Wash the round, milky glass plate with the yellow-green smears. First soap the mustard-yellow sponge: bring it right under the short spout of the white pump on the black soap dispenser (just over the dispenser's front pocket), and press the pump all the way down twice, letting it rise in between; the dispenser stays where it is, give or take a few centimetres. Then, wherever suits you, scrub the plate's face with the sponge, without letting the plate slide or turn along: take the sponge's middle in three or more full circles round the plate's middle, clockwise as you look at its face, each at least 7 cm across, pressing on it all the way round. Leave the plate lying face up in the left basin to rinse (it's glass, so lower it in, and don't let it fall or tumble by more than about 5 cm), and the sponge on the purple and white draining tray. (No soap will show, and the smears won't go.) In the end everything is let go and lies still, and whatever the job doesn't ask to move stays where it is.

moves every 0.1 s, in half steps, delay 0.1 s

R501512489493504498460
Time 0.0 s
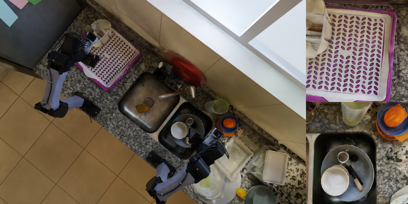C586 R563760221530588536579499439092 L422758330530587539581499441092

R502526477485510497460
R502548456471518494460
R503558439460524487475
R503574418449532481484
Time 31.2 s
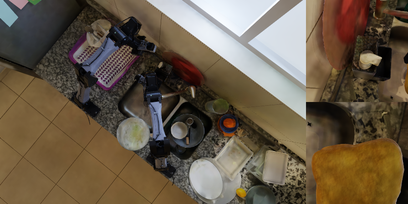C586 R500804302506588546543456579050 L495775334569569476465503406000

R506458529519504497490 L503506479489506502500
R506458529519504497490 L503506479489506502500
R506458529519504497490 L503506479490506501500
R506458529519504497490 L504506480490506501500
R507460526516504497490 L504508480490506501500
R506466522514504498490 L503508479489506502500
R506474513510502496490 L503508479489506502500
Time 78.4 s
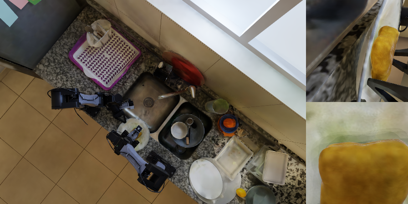C586 R463829215512599512575499434069 L454826238549545425527411464004

R512478508508502493500 L462572533519482534498
R512478508508500493500 L462572533519482534498
R511478506508500493500 L462574533519482534498
R511478506508500493500 L462574533519482534498
R511478506508500493500 L462574533519482534498
R511478506508502493500 L462574533519482534498
R511478506508500493500 L462572533519482534498
R511478506508500493500 L462574533519482534498
R511478506508502493500 L462574533519482534498
R511478506508502493500 L462574533519482534498
R511478506508502493500 L462574533519482534498
R511478506508500493500 L462574533519482534498
R511478506508500493500 L462574533519482534498
R508480506508502493500 L462574533519482534498
R507480508506502495500 L462574533519482534498
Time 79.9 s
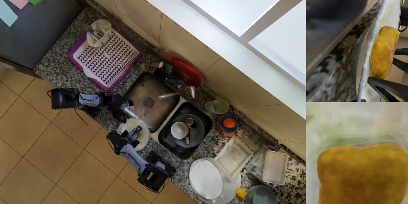C586 R464829215513598513575498434069 L454826238549545425527411464004

R505480506507502496500 L462574533519482534498
R505482506507500496500 L462574533519482534498
R507482505506500495500 L462574533519482534498
R507482505505502496500 L462574533519482534498
R507482505505502496500 L462574533519482534498
R505482503505500496500 L462574533519482534498
R505484503506500498500 L462574533519482534498
R505478506506502498500 L462574533519482534498
R507472508506502498500 L462574533519482534498
R507472508506500498500 L462574533519482534498
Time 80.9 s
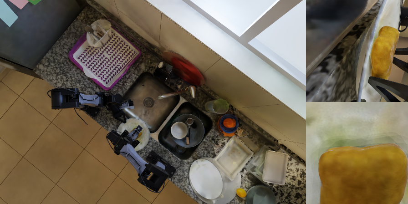C586 R464829216514598513575498434069 L454826238549545425527411464004

R505474506506500498500 L462572533519482534498
R505480503506500498500 L462574533519482534498
R504484502506500498500 L462574533519482534498
R504484505506500498500 L462572533519482534498
R504484505506502498500 L462574533519482534498
R504484505506502498500 L462574533519482534498
R504484505506500498500 L462574533519482534498
R504484505506500498500 L462574533519482534498
R504484505506500498500 L462574533519482534498
R504484505506502498500 L462574533519482534498
R504484505506502498500 L462574533519482534498
R504484505506502498500 L462574533519482534498
